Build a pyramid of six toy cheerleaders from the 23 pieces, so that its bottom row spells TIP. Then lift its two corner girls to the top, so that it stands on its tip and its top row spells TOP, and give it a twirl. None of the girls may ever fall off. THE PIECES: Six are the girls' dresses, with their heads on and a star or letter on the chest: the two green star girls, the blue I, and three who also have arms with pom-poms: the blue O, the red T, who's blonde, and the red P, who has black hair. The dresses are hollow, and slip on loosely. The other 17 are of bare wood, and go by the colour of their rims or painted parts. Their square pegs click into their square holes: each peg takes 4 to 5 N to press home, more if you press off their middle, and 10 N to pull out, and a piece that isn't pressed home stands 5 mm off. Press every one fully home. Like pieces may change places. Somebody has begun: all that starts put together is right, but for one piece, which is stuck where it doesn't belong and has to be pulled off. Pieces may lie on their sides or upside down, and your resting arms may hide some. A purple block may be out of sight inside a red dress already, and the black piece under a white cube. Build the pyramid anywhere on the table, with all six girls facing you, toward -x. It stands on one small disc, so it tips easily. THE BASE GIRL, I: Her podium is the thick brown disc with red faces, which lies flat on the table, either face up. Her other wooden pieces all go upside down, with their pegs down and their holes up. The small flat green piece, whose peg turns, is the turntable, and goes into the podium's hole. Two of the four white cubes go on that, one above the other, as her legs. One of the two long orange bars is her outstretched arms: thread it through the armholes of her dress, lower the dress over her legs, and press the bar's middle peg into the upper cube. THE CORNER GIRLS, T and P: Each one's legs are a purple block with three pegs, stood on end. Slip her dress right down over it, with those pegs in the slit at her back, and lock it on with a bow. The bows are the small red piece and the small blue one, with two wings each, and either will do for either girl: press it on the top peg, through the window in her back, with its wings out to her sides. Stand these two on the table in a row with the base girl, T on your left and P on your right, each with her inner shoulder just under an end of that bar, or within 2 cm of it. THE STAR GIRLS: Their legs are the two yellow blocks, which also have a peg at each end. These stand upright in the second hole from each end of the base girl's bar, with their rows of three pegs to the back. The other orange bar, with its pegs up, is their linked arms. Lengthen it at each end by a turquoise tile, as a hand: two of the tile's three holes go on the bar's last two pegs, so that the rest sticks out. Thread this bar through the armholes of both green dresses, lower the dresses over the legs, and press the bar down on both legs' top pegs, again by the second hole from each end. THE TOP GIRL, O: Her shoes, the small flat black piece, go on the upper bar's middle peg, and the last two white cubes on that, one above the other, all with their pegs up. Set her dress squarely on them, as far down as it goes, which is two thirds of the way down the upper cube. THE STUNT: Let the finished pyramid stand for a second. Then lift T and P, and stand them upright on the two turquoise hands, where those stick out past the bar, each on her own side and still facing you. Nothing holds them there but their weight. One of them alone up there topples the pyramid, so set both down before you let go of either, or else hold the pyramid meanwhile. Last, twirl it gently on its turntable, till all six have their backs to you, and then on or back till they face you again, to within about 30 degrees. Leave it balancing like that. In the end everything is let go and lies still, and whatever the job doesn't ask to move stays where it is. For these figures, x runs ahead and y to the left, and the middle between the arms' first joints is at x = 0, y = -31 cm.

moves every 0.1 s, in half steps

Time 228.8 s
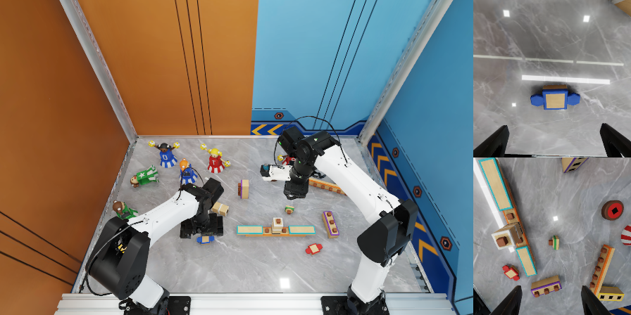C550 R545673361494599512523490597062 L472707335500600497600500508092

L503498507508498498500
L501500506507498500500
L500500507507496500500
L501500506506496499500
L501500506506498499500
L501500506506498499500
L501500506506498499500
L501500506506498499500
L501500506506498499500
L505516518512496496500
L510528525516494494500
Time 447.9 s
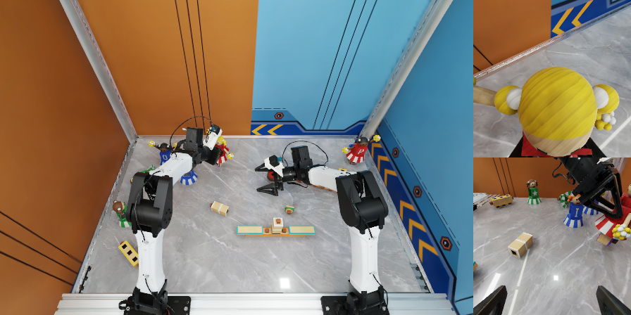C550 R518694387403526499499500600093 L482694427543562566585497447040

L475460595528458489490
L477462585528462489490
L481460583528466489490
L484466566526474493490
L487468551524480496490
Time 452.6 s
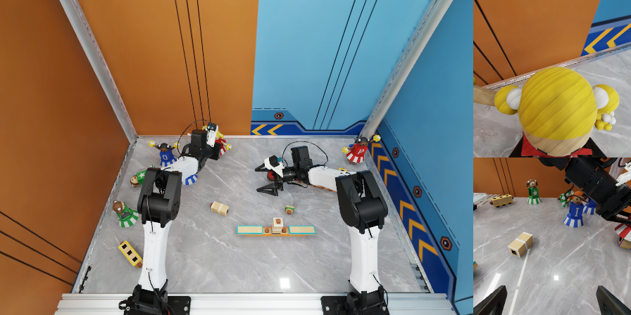C550 R518694387403526499499500600093 L479699441531551580593499464040

hold
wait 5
L500502500497500501520
L500504500497500501520
L500502500497500501518
L501506498
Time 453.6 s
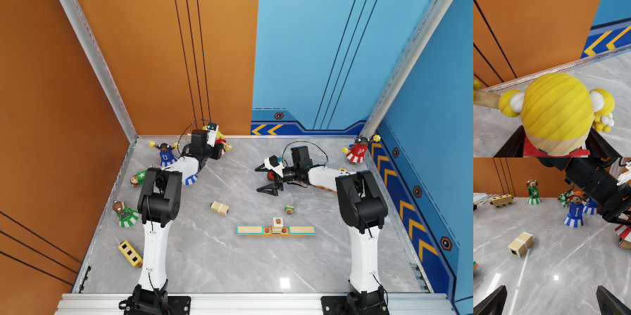C550 R518694387403526499499500600093 L479699441532549581593499464059

L495498482
L488488466
L480486449493502503500
L476472437492502505500
L467450441494504513500
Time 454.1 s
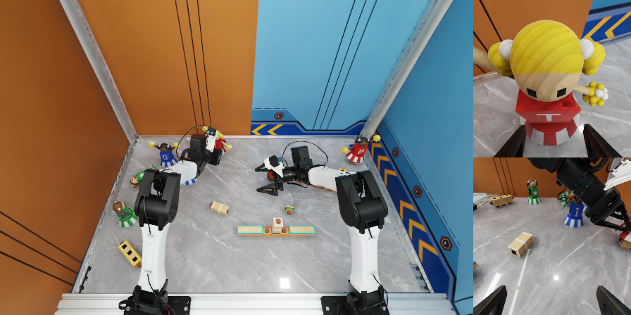C550 R518694387403526499499500600093 L478701434531553579593499464059

L456446446492506521500
L436450445483506530500
L418464438475506539500
L426482441473506535500
L420466435471508541500
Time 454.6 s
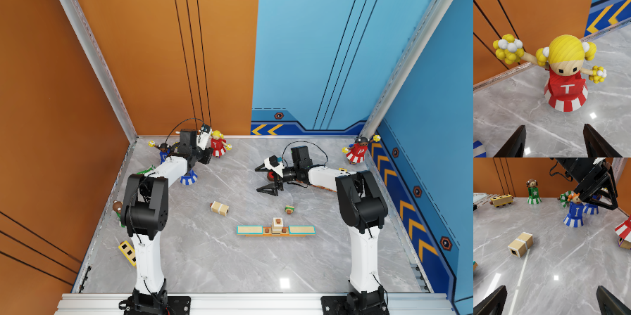C550 R518694387403526499499500600093 L469693428526560576591511460059

L412444430474512545500
L397422423473514549500
L388410419475516550500
L397424420472518548500
L409446416469518544500
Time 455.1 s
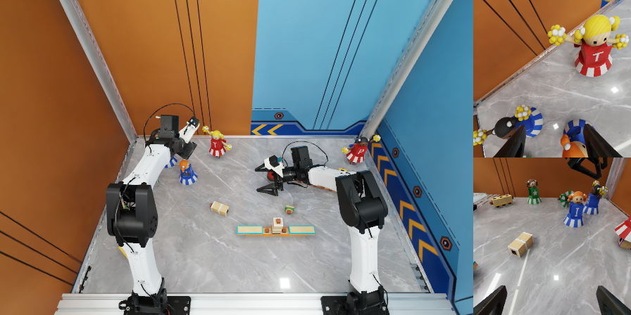C550 R518694387403526499499500600093 L451679421512571570583531454059

L432474421467516536500
L430482420466518535500
L425476421466520535500
L438478434473516528500
L434490436470518528500
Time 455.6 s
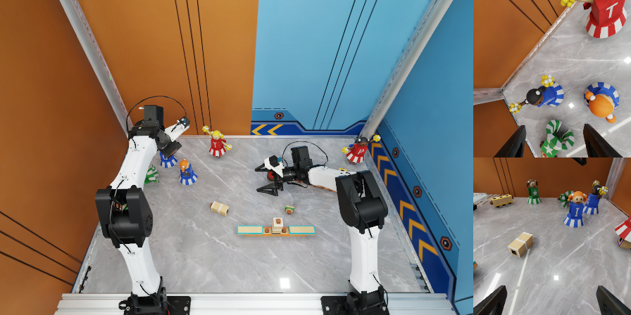C550 R518694387403526499499500600093 L436672414502580561569543442059

L433508434463522531500
L422518436461524535500
L413536440457526534500
L414564438452528531500
L418576443450530530500
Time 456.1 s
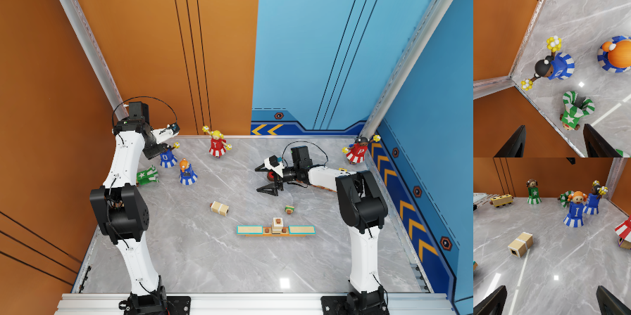C550 R518694387403526499499500600093 L420673409492586550551547428059

L443562445458524521500
L448558448460524517500
L449556451461524516500
L448554455464520512500
L444564455460520510500
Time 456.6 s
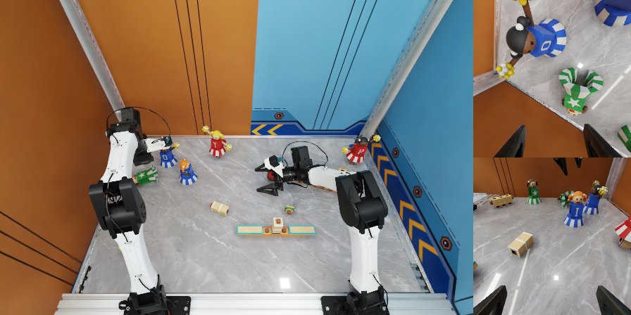C550 R518694387403526499499500600093 L409683406486592538535540415059

L445568453460518507500
L455558455465516506500
L461554456469512504500
L471546460474510500500
L477544466477506499500
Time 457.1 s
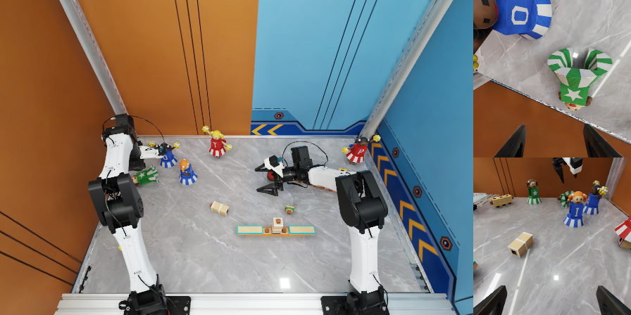C550 R518694387403526499499500600093 L400692405483594529526533409059

L482536469481504497500
L491532470483502496500
L497528467484500495500
L501532465483498494500
L501538461481498493500
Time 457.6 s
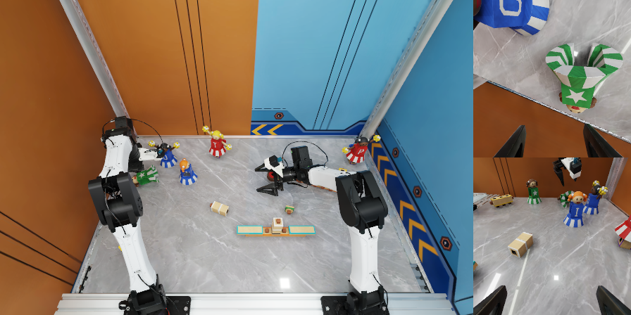C550 R518694387403526499499500600093 L398696406483594528524532408059

L502542459479496492500
L502544456479496492500
L502544456479496492500
L502538456479496492500
L501530461481496493500
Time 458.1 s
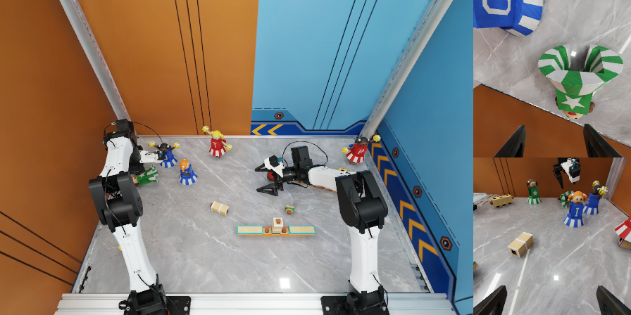C550 R518694387403526499499500600093 L398699405483595527524531408059

L501526461481496493500
L503526462481496493500
L501526461481496493500
L501524461481496493500
L501522461483496494500
L501522461483496494500
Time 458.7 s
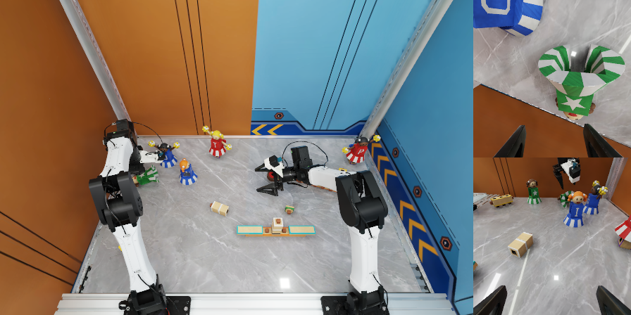C550 R518694387403526499499500600093 L398699405483595527524531408059

L502522459481496493500
L502522459481496493500
L504522457481496493500
L504522457481496493500
L504522457481496493500
L504522457481496493500
L504522457481496493500
L504522460481496493500
L505518465484498492500
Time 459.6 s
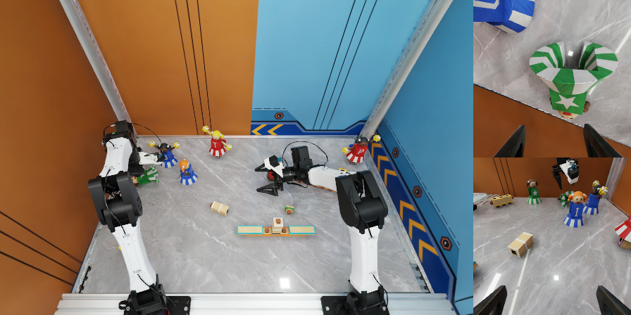C550 R518694387403526499499500600093 L398700403483596524525528407059

L506514475489498495500
L507510481492498495500
L508508484493500496500
L507506485493500496500
L507506485493500496500
L506504487493500496500
L506504487493500496500
L506504487493500496500
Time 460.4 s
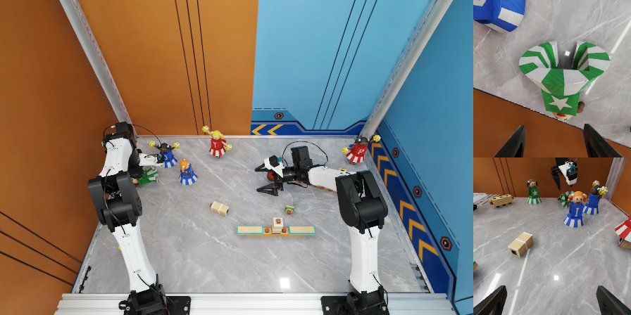C550 R518694387403526499499500600093 L398701401484596521526525407059

L506504487495500497500
L506504490495500497500
L505502492
L505502492
L505502492
L505502492
L504502493
L504502493
L505502492
L504502493
L504502493
L504502493
L504502493
L504502493
L504502493
L504502493
L504502493
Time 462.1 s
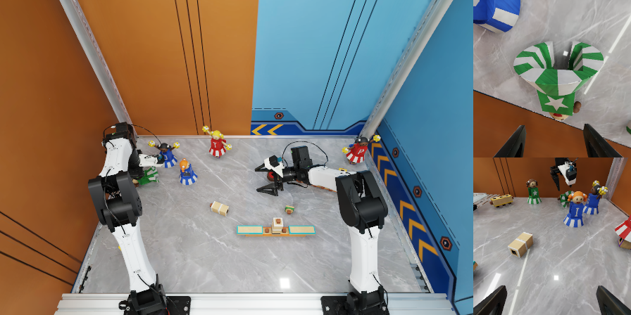C550 R518694387403526499499500600093 L398702400485597520526523406059

L503502495
L503500499
hold
hold
L502498504501500498521
L499498509503500499521
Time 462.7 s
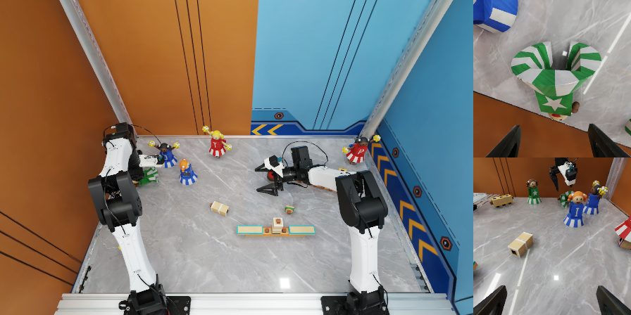C550 R518694387403526499499500600093 L398702400485597519526523406073

L495512511506498499512
L491524513507498500500
L492524512506498499500
L494528510
L497526512
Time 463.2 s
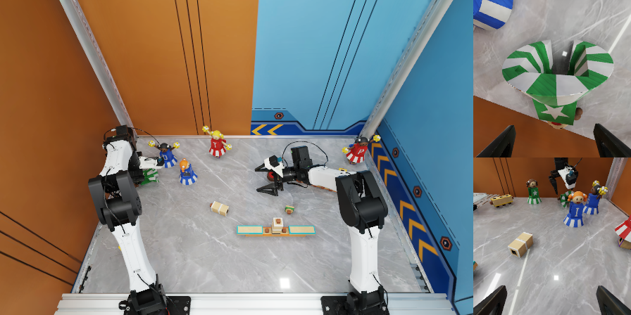C550 R518694387403526499499500600093 L397706400485597519527523406079

L499522509
L499522509
L499522509
L497522508501500498500
L498520506
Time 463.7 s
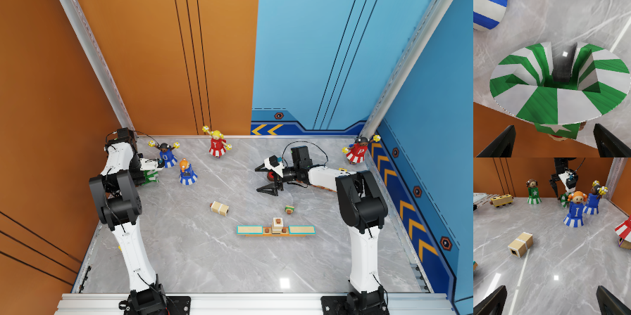C550 R518694387403526499499500600093 L397709401485597520527523407079

L500520504
L500516504501500498500
L501512503
L501510503
L502510501
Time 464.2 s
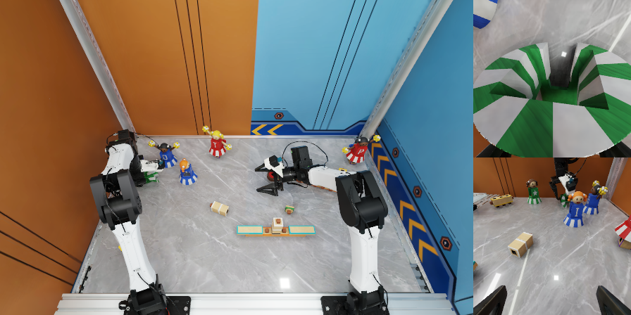C550 R518694387403526499499500600093 L396712401485597519527522406079

L501506503
L501506503
L502506501
L502506501
L503506502
L503504502
L502504504
L502504504
L502504504
L502504504
L502504504
L501504503
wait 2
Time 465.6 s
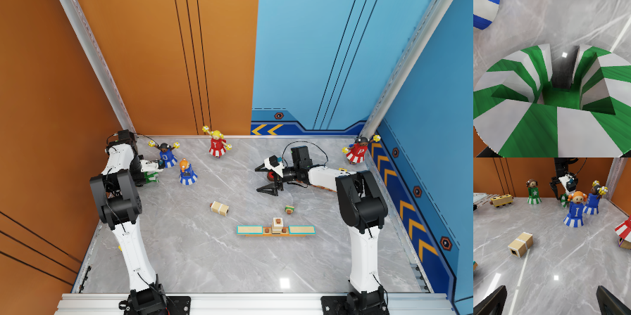C550 R518694387403526499499500600093 L396712402486597519527523407079

hold
hold
hold
hold
hold
hold
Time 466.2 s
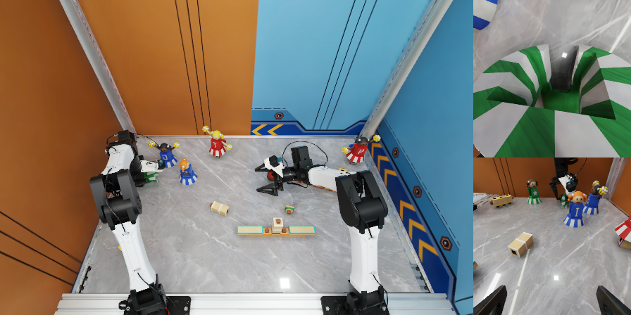C550 R518694387403526499499500600093 L396713401486597519527523406079

L500500500499500502460
L500500500499500502460
L500498500499500502460
L500498500499500502460
L500498500499500502460
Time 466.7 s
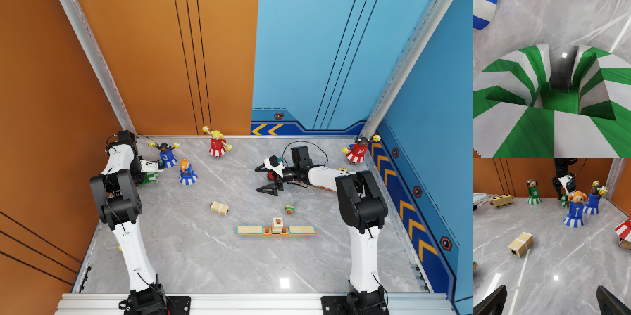C550 R518694387403526499499500600093 L396713401486597519527523406044

L500498500499500502460
L504484490496500500490
L506470483491500499490
L508452488493500500490
L505438496
L518432495503502502490
